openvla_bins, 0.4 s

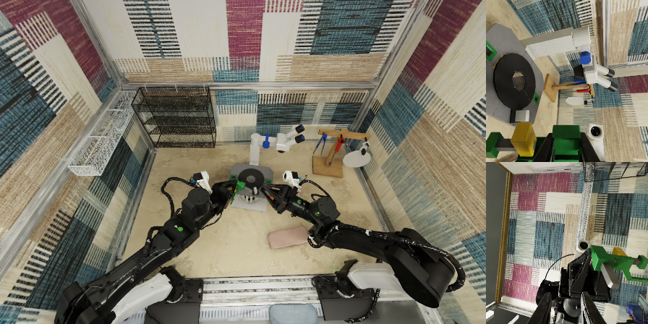R 74 90 679, -89 -46 5, -24 54 81, 27. L -34 79 715, 56 -49 67, 30 -63 -72, 21. Camera 884, -1 -63 -77

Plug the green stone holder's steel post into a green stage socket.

128 128 128 128 128 128 76 128 119 118 137 131 126 28
